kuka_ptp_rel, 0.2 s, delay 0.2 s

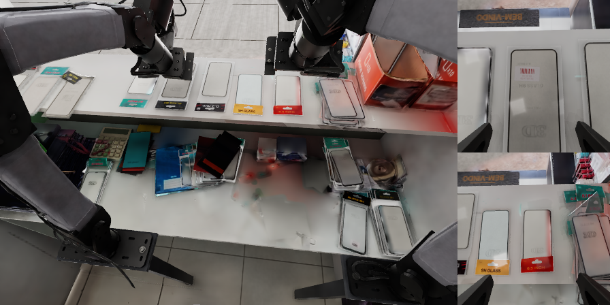R joints 41 99 96 -56 24 35, 362 -79 481, 61 1 -79, 0 -100 -1, 91. L joints -14 98 77 -36 -8 -12, 432 230 394, 55 2 -83, 0 -100 -2, 91. Camera -71 0 804, 53 10 -84, 12 -99 -5

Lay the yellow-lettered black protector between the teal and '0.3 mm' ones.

R: GRIP(91.5)
L: PTP_REL {A1 -0.15, A2 -0.63, A3 1.43, A4 -1.89, A5 -0.05, A6 -0.09}
L: GRIP(92.0)
